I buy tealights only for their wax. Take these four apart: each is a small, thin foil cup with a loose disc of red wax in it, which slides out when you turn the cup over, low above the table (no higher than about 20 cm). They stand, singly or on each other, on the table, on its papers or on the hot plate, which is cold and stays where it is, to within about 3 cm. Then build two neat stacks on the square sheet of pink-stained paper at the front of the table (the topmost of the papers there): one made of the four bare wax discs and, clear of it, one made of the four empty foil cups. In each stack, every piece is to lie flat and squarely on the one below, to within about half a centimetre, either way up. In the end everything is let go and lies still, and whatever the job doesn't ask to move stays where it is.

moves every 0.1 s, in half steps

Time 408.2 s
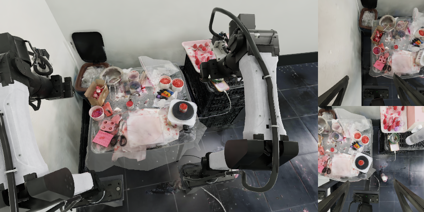C557 R549620360490589544598501519092 L417616339491588547598499520092

R490496495513504499470
R479492489524508497470
R465522488535514500486
R459550491544522504500
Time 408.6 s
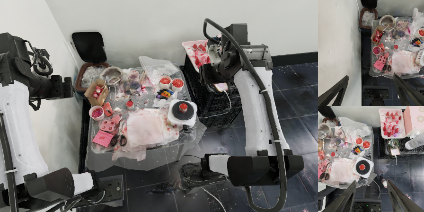C557 R543623361491581557598499517063 L417616339491588547598499520092

R461594492539528508500
R466620495534534507500
R470630497532536506500
R476628500534538505500
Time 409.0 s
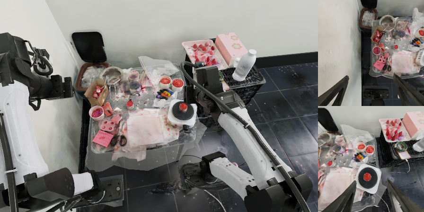C557 R533644362492566575600501509063 L417616339491588547598499520092

R482610500531540499500
R486596502529542493500
R498560507526538493500
R512542508522534494500
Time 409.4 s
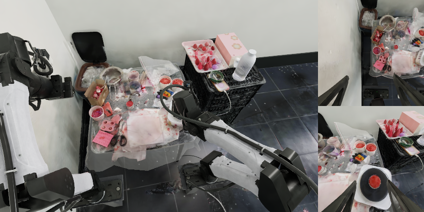C557 R526662362503556583600499497063 L417616339491588547598499520092

R521520511516526497500
R519516510508516500500
R514508506506510500500
R510502505503506500500
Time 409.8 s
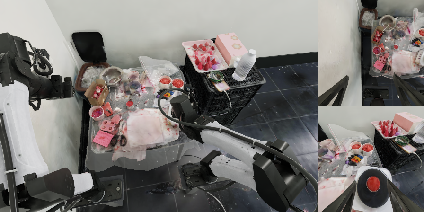C557 R527665363508553585600499491063 L417616339491588547598499520092

R508496503504506499500
R508494503504506499500
R508494503504506499500
R507494505504504499500
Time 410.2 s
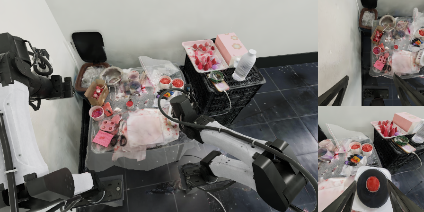C557 R527665363509552585600499490063 L417616339491588547598499520092

R505494503
R504498502
R504498502
hold
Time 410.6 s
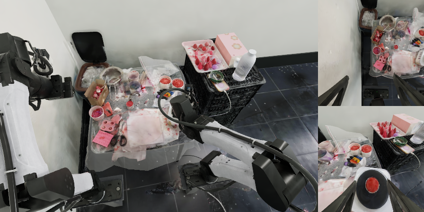C557 R528664363510551585599499489063 L417616339491588547598499520092

hold
hold
R495510497
R488520492500496500500
R496534498
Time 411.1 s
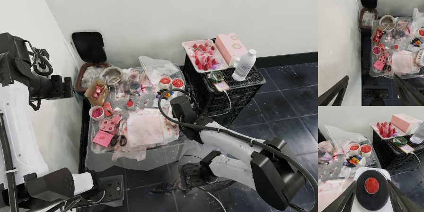C557 R528666364510550586599499488063 L417616339491588547598499520092

R503538503497500500500
R501538504
R501534504
R497526503
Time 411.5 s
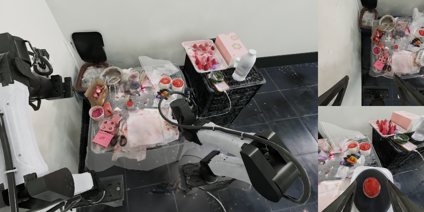C557 R529671365511550586599499487063 L417616339491588547598499520092

R496524501
R494516500
R496510498
R496506498
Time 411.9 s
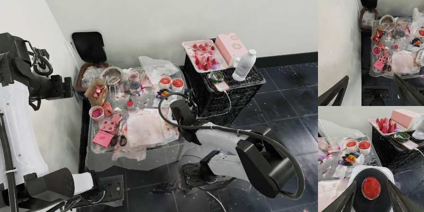C557 R529673365512551585599499487063 L417616339491588547598499520092

R494504500
R494504500
R493504498
R494502500
R496502498
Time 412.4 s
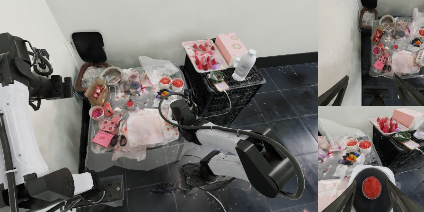C557 R528673365510551585599499488063 L417616339491588547598499520092

hold
hold
hold
hold
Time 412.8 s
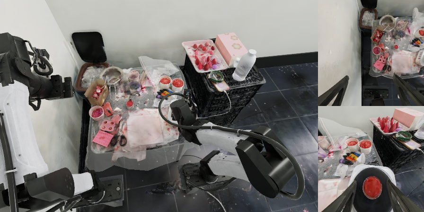C557 R528673365510551585599499489063 L417616339491588547598499520092

R500500500500500500468
R500500500500500500468
R500500500500500500486
R500500500500500500495
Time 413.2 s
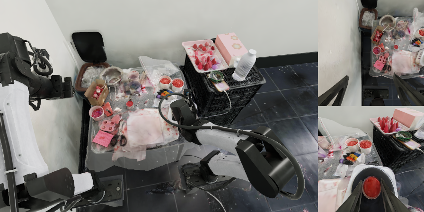C557 R528673365510551585599499489037 L417616339491588547598499520092

R500500500500500500495
R500500500500500500495
R492450510508500506505 L509494495507510499470
R488402519516500512500 L518486487516522499470
R462388515504510510500 L536514489518548500486
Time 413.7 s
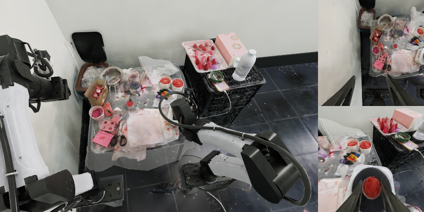C557 R528669364511553584599498489037 L418616338494587549599499515063

R440390511490520509500 L550542496523570501500
R404436498465540521500 L558586502521586500500
R383474492452558533500 L562612506520594498500
R364496493451574550500 L561634507517594495500
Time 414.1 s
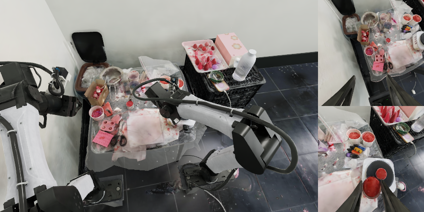C557 R515664361525575561596487477037 L424633337514583554598498479063

R357506491453584558500 L560644510516592491500
R359516490453588567500 L561638507519592488500
R362524487450590570500 L562630503523594487500
R362528476444584572500 L564600502526592484500
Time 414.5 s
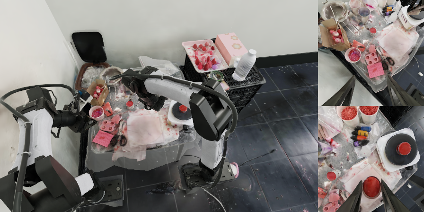C557 R494667360521594526581498442037 L432658336542580543579491439063

R358528471441578575500 L566574502529590485500
R373538458436574576500 L549528518534576490500
R384546446431570576500 L531496531539562495500
R394524450432554588500 L518482526531546499500
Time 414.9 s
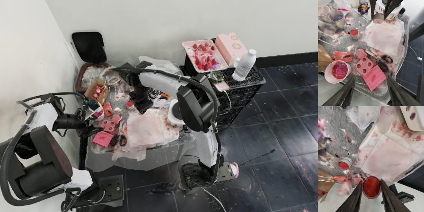C557 R475674356485599497555506417037 L437667336559575531553494415063

R405502451431540597500 L509480522525534501500
R431484457435524596500 L514494504514522498500
R447460459441512593500 L519508491505514493500
R464458463451504577500 L519504491502508493500
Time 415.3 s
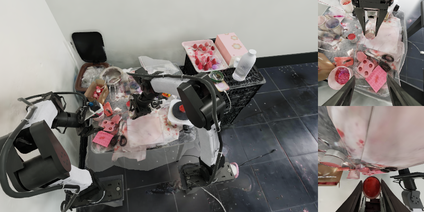C557 R466679354442578478540503408037 L437668337561574529544499410063

R474468465456500559500 L517504492500506492500
R482468471467498544500 L514500495500504492500
R487472479474498534500 L513498496500504492500
R492480485482498522500 L513498496500502492500
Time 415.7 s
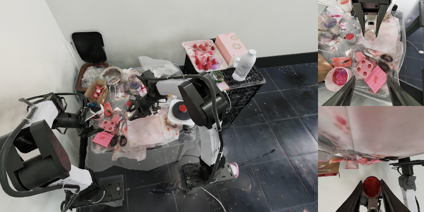C557 R464676351427560469539500408037 L438668336561574527543498410063

R495486491485500513500 L511498498502502493500
R496490493490500507500 L510498499502502493500
R497494497491500505500 L508498500
R499496499493500504500 L506498500
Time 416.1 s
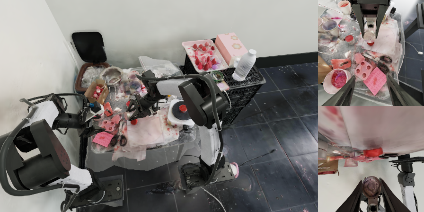C557 R463675350425557467540499408037 L439668336564572527542497409063

R499496499493500504500
R499498499494502503500
hold
hold
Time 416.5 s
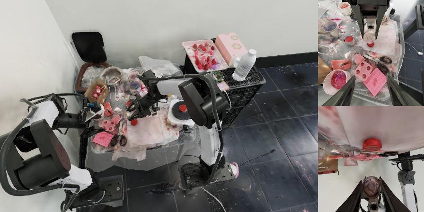C557 R463674350424555466539497408037 L439668336564572528542497409063

hold
hold
hold
R493476507516496491500
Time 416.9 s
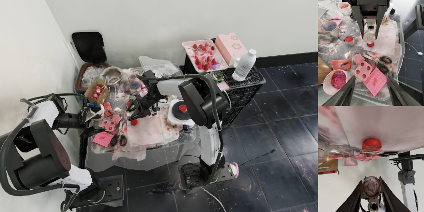C557 R463674350424555465539496408037 L439668336564572528542497409063

R485446513531494483500
R491454514543484458500
R501466510553472439500
R517474507565458428500
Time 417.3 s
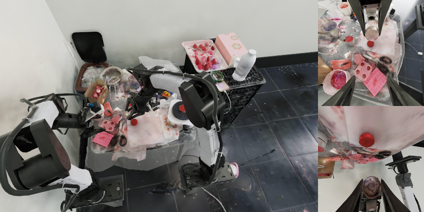C557 R464669348444575465546493411037 L439668336564572528542497409063

R528486513575450425500
R537482515584442429500
R544468517593436436500
R557480513590428438500
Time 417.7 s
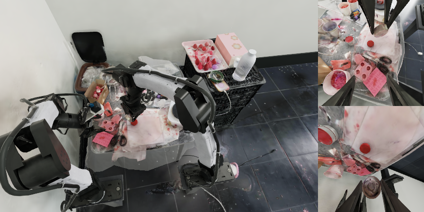C557 R468669344483597483569499428037 L439668336564572527542497409063

R573490507588422440500
R576480507591420448500
R572470508593416457500
R562460515596416470500 L506490519505506503500
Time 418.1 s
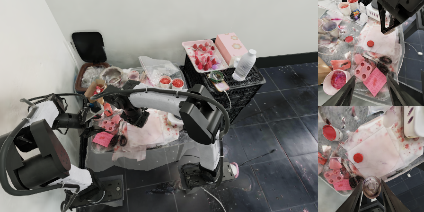C557 R477672340505598520593503463037 L440668336564571527542497409063

R560456513598416474500 L515480538510512505500
R562458509597416480500 L545488556510528505500
R562462506597418485500 L569498570510538505500
R565472503595420489500 L594516574508548503500
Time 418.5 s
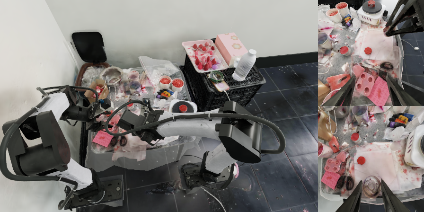C557 R483672338483577561598515509037 L450669342568572514523497403063

R565484498594424491500 L605526578508552503500
R560530497572440481500 L594520574510546502500
R550576496550454471500 L580512568510540502500
R534584496529472469500 L554510554513526502500
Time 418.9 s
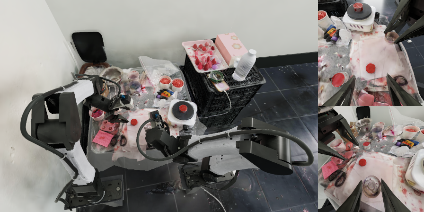C557 R489678337458551575590510543037 L466675350570571495497496400063

R524574497514484471500 L536514540513518502500
R511542501509492484500 L516526512506508500500
R507524505508498490500 L507534499501504501500
R507510505506500495500 L502524496
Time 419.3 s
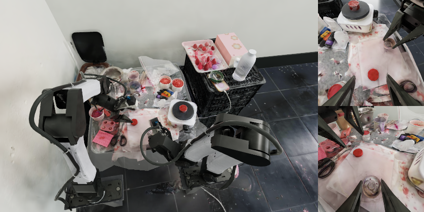C557 R491687336458552574587502548037 L469678351570571492492497400063

R505500506506502495500 L502516496
R503492506506502497500 L501506504
R503490506506502497500 L500504506
R503490506506502497500 L500504506
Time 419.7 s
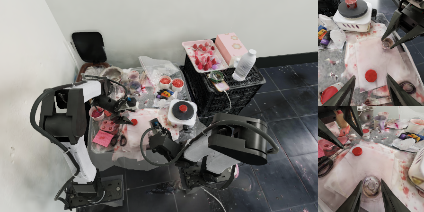C557 R491688336458553574587501549037 L470680350569571491492495400063

R501490507507502499500 L500504506
R501490507506502500500 L498502504
R503490506
R501492504
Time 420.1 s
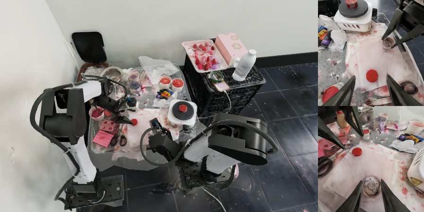C557 R491688336459552575587499549037 L470680350569571491491496400063

R501492504
R500494503
R499494501
R499496501
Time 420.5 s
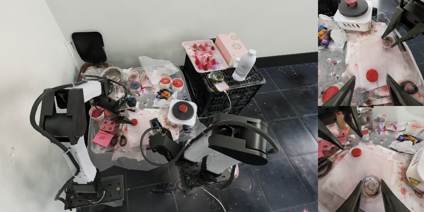C557 R492687337459552575588499548037 L470680351569572491491496400063

R499496501
hold
hold
hold
